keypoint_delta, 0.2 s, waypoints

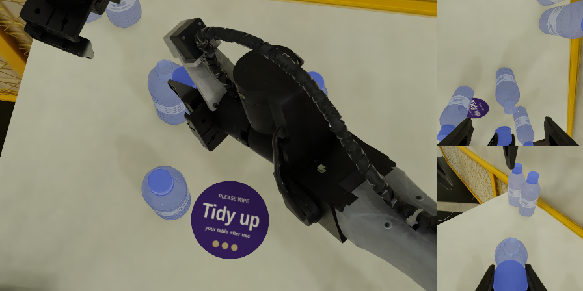R -42 513 243, -65 46 61, 69 1 72, 30. L -141 466 291, 8 99 10, 40 -12 91, 73. Camera 701, 0 96 29, 100 0 0

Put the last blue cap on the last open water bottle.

R490496510521498522479498478 L500500500502499506498501498
